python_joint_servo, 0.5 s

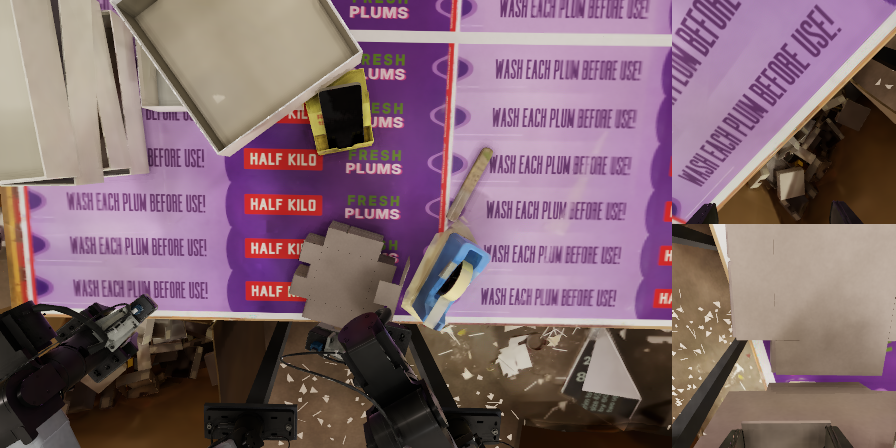R joints 33 110 113 -90 -6 -43, 299 -18 197, 0 12 -99, 97 -24 -3, 39. L joints 32 108 107 -88 0 83, 297 415 177, 0 0 -100, -78 -63 0, 56. Camera 576 43 846, -14 0 -99, 2 -100 -1
right.servo_j([0.571, 1.924, 1.976, -1.566, -0.100, -0.756])
right.gripper.move(0.039)
left.servo_j([0.555, 1.892, 1.864, -1.541, -0.002, 1.444])
left.gripper.move(0.056)

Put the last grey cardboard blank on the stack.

right.servo_j([0.649, 2.084, 2.246, -1.563, -0.145, -0.654])
right.gripper.move(0.028)
